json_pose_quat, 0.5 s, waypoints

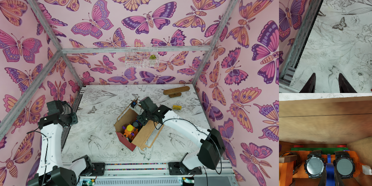R 266 -17 193, 31 48 -82, 82 -57 -3, 12. L 244 402 216, 46 16 -87, 35 -94 1, 40. Camera -107 -27 906, 63 0 -77, -1 -100 -1
{"right": {"position": [0.266, -0.017, 0.193], "rotation": [0.151, -0.847, -0.437, -0.262], "gripper": 0.012}, "left": {"position": [0.244, 0.402, 0.216], "rotation": [0.041, -0.952, -0.171, -0.250], "gripper": 0.040}}

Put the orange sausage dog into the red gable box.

{"right": {"position": [0.274, -0.011, 0.171], "rotation": [0.147, -0.848, -0.441, -0.254], "gripper": 0.000}}
